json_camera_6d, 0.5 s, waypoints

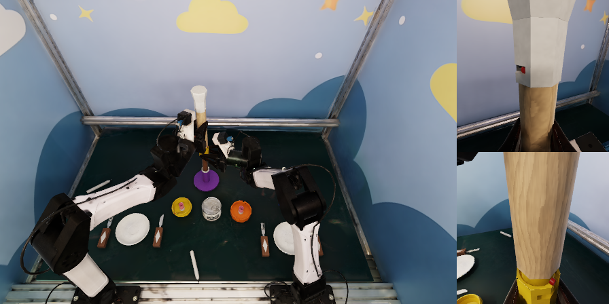R -87 3 896, -97 -18 18, 25 -73 63, 33. L -89 -93 781, 39 -76 53, 92 30 -24, 31. Camera 885, 2 -64 -77
{"right": {"position": [-0.087, 0.003, 0.896], "rotation": [-0.017, -0.655, -0.755, 0.254, -0.733, 0.631], "gripper": 0.033}, "left": {"position": [-0.089, -0.093, 0.781], "rotation": [-0.021, -0.580, -0.814, 0.922, 0.304, -0.241], "gripper": 0.031}}

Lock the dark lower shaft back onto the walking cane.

{"right": {"position": [-0.087, 0.003, 0.896], "rotation": [-0.017, -0.655, -0.755, 0.254, -0.733, 0.631], "gripper": 0.000}, "left": {"position": [-0.088, -0.087, 0.791], "rotation": [0.007, -0.602, -0.798, 0.924, 0.309, -0.225], "gripper": 0.000}}
